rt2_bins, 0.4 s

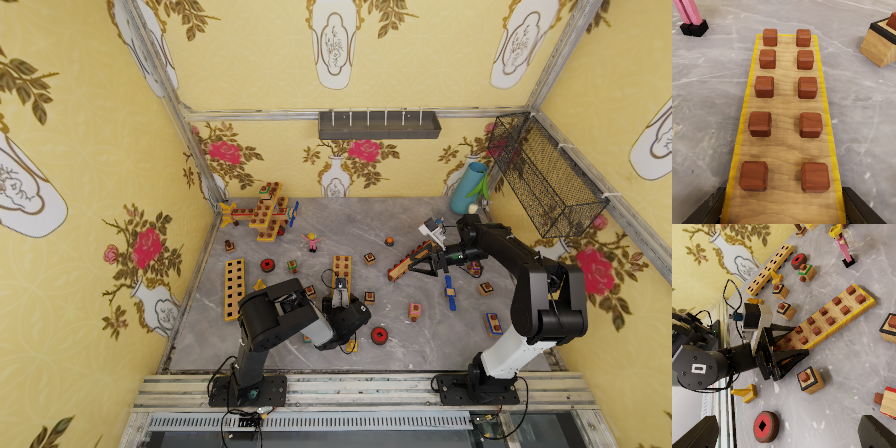R 299 -159 185, 4 92 -40, 75 -29 -59, 79. L 277 55 13, 86 -3 -51, -4 -100 -1, 63. Camera -141 58 882, 65 1 -76, 0 -100 -2

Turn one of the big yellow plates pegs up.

0 128 128 128 128 128 128 26 127 128 128 127 128 128 192
